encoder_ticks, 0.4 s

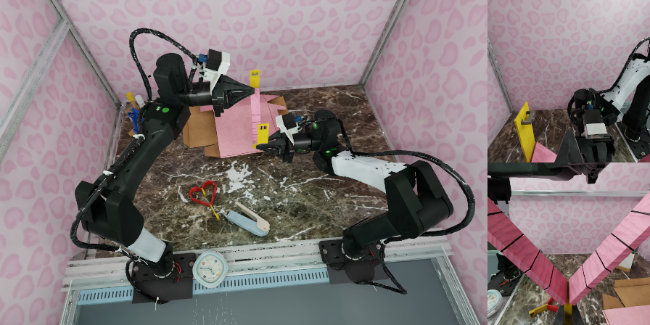R joints 23 82 41 39 -67 -2, 262 -27 257, 0 100 -1, 100 0 0, 5. L joints -23 90 85 6 69 1, 308 -3 425, -4 -100 2, -100 4 -5, 0. Camera -164 39 869, 52 -2 -85, -8 -100 -3
2305,2977,2515,2487,1282,2023,5,1783,3070,3021,2121,2831,2058,0

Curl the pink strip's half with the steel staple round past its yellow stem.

2305,2977,2516,2487,1282,2023,0,1790,3177,3036,2189,2811,2059,0
